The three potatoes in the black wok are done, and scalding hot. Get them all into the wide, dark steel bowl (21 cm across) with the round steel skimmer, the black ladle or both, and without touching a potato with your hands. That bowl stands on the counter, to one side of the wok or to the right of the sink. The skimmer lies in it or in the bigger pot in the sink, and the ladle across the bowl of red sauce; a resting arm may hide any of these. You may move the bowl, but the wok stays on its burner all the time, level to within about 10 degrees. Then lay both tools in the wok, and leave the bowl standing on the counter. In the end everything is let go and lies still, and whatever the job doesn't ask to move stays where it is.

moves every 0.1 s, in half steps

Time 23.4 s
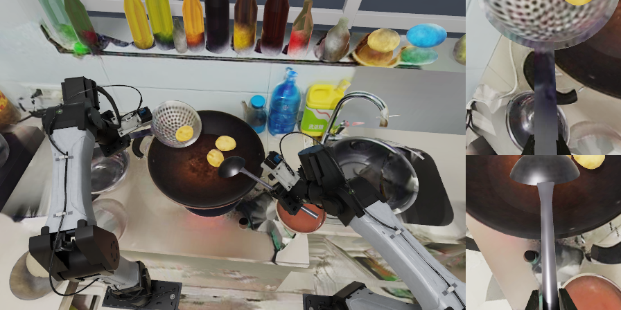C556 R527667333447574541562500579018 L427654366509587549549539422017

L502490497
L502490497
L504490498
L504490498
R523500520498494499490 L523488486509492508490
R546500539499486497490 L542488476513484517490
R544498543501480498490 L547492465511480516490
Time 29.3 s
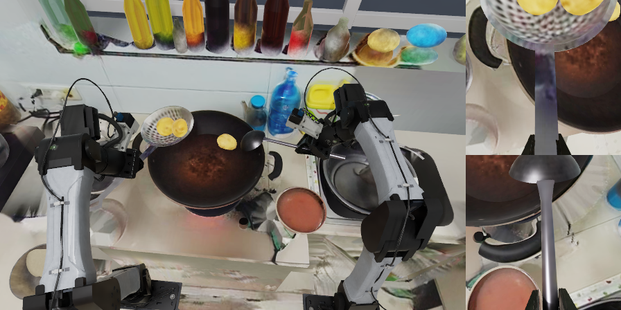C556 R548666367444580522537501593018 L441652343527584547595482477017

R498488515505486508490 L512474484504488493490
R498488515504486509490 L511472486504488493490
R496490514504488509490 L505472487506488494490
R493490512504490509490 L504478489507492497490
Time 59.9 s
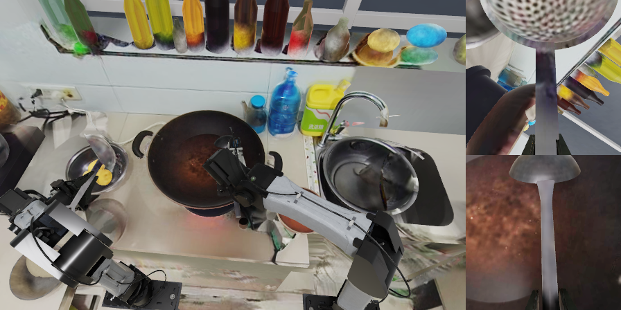C556 R501676349490577563599504511018 L400678351545514588456417535017

R510526499499502490490 L516522489505502484490
R510524499499502490490 L515520490503502488490
R510524499499502490490 L516520489499502486490
R507522500499502490490 L516520489499502486490
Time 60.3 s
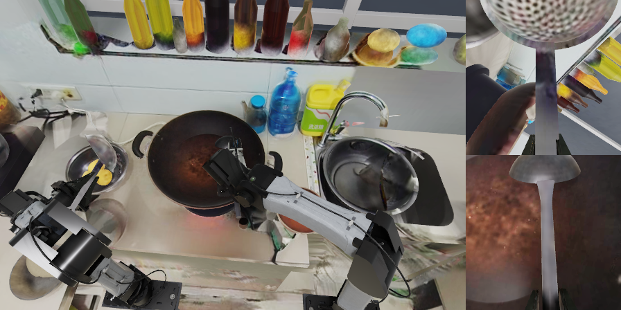C556 R501676349490577563599504511018 L400679351545513588456417535017

R507522500499502490490 L513518489502502489490
R507522500499502490490 L512518491503502490490
R507520500499502490490 L512518491502502489490
R507520500501502491490 L512518491502502489490
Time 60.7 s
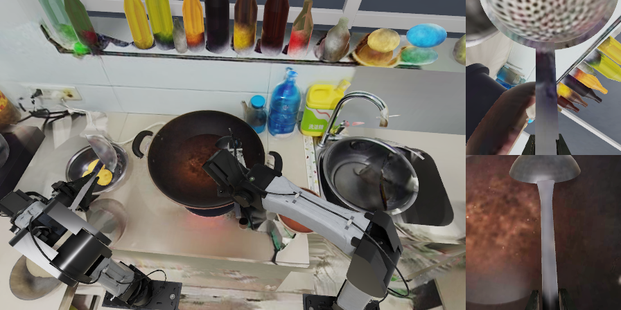C556 R501677349491577563599503511018 L400679351545512588456417534017

R508516498500502493490 L512518491502502489490
R508514498499502495490 L512518491502502489490
R505512499 L511518493500502488490
R507512497 L511518493500502488490
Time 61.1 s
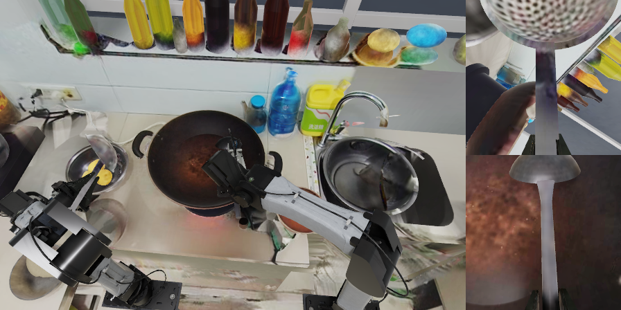C556 R501677349491577563599502511018 L400679351545512588456417534017

R507512497 L510518492500502488490
R505512499 L510518492502502489490
R505512499 L508516495502500492490
R505512499 L506512494503500495490
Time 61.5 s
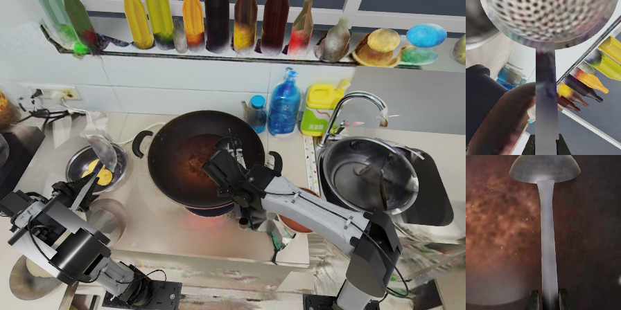C556 R501677349491577563599502511018 L400679351545512588457416533017

R507512497 L512514491498502487490
R505512499 L516516489498502485490
R505512499 L509512493503502495490
R505512499 L505510496505500496490
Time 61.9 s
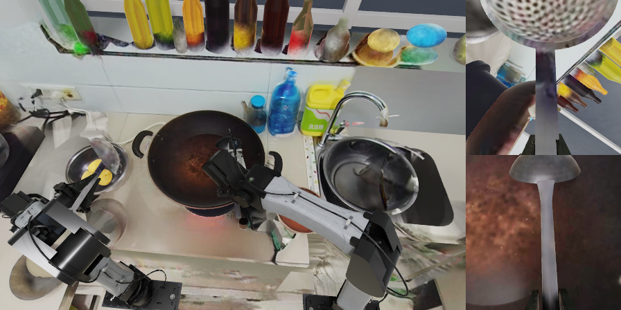C556 R502677349492577563599502510018 L401680351546512588455418535017

R507512497 L505510496505500496490
R507512497 L511512493502500489490
R505510499 L516514489498502485490
R504510498 L519514488498502485490
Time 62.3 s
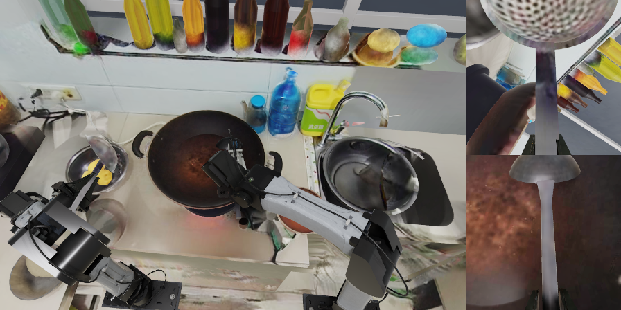C556 R502678349492577563599502510018 L400680351545512588454418535017

R504508498 L512512491502502492490
R504508498 L508510495
R504508498 L508510495505502496490
R504508498 L510510494504502493490
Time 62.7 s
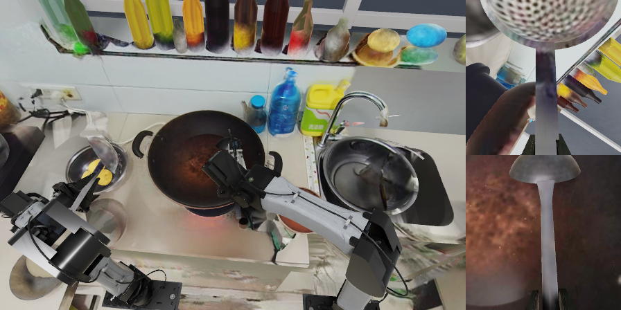C556 R502678349492577563599502510018 L400680351545512588455418535017

R504508498 L511510493502502492490
R504508498 L511510493502502492490
R504508498 L511510493502502492490
R504508498 L511510493502502492490
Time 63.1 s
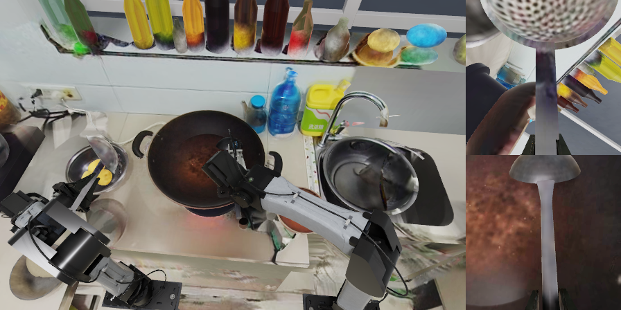C556 R502678349493577563599501510018 L400680351545512588455418535017

R503508499 L511510493502502492490
R503506499 L511510493502502492490
L511510493502502492490
L511510493502502492490
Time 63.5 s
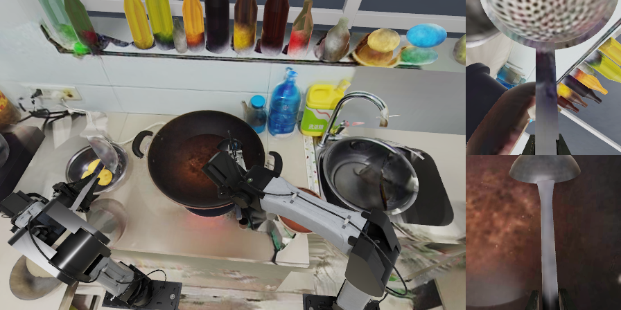C556 R502679349493578563599500510018 L401680351545512588455418535017

L509510493502502492490
L510510494502502492490
L509510493502502492490
L508510495502502492490
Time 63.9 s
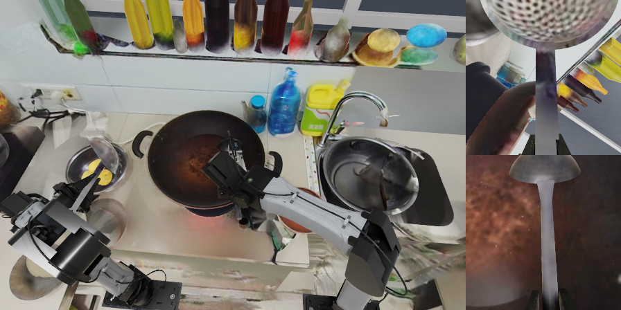C556 R502679349494578562600500510018 L401680351546512588454418535017

L508510495504502493490
L505508496503500495490
L505508496503500495490
L509510493502500489490
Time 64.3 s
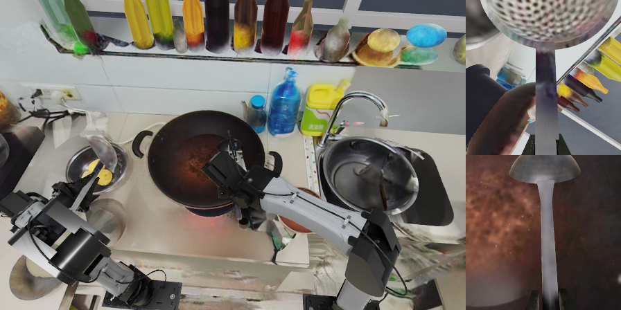C556 R502679349494578562600500510018 L400680351545512588456417534017

L512512491500502488490
L515512490500502488490
L514512492501502491490
L509510493503502495490
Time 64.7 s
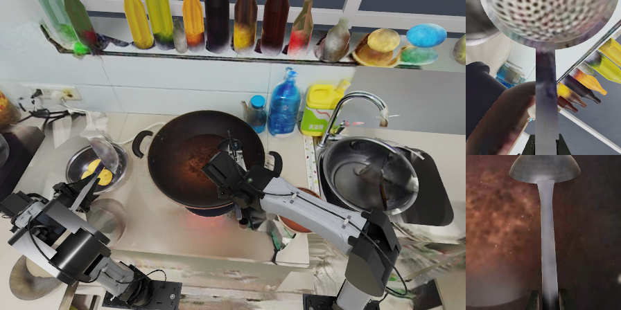C556 R502679349494578562600500510018 L401680351546512588454419535017

L509510493503502495490
R500498500500500500523 L513482494499500509490
R500498500500500500523 L516452493496498523490
R500498500500500500517 L515448495496498526490
